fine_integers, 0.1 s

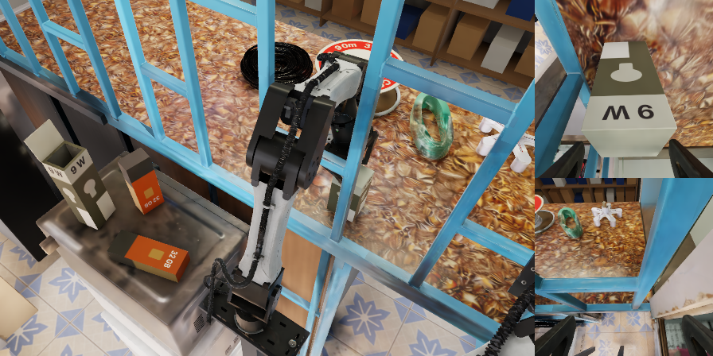R 188 -218 325, 83 -2 -55, -2 -100 0, 94. L 353 152 139, -1 -34 -94, 100 -3 0, 77. Camera -231 -22 828, 52 36 -78, 57 -82 0
18797,-21770,32508,27618,-359,14811,9400,35284,15154,13860,20667,19990,-3581,7692

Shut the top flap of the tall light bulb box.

18798,-21763,32514,27618,-355,14816,9400,34943,17734,16962,22434,19051,-2942,7796
